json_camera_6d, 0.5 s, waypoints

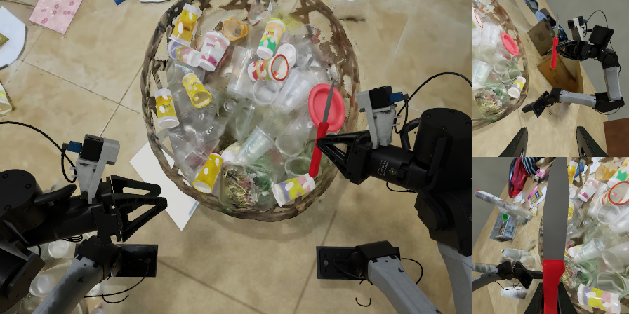R 158 -25 585, -75 -32 59, 66 -25 71, 15. L -125 63 521, 93 -19 32, 37 30 -88, 51. Camera 1085, -1 -25 -97
{"right": {"position": [0.158, -0.025, 0.585], "rotation": [0.079, -0.915, -0.396, 0.662, -0.249, 0.707], "gripper": 0.015}, "left": {"position": [-0.125, 0.063, 0.521], "rotation": [-0.073, -0.936, -0.344, 0.369, 0.295, -0.881], "gripper": 0.051}}

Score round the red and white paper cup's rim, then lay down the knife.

{"right": {"position": [0.028, 0.034, 0.512], "rotation": [0.296, -0.907, -0.299, 0.130, -0.272, 0.954], "gripper": 0.001}, "left": {"position": [-0.096, 0.084, 0.510], "rotation": [-0.008, -0.966, -0.260, 0.060, 0.259, -0.964], "gripper": 0.050}}
